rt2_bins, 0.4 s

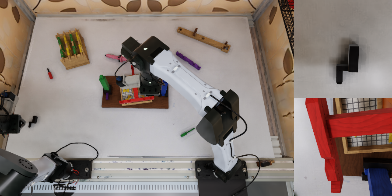R 277 -29 156, -6 -2 -100, 100 -2 -6, 21. L 171 479 85, 24 -1 -97, -1 -100 1, 26. Camera 7 -18 856, 33 0 -94, 0 -100 0

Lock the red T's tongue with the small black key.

0 128 128 128 128 128 128 203 125 130 128 127 121 128 190
